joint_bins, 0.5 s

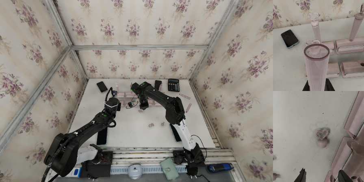R joints 41 135 124 -80 5 -59, 350 -16 88, 5 -8 -100, 98 19 3, 47. L joints -28 70 36 4 -25 -3, 354 203 177, 89 3 -45, -5 -98 -16, 19. Camera -133 56 875, 63 -2 -77, -2 -100 1

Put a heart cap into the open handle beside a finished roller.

131 141 145 124 129 127 125 128 128 129 127 128 128 40
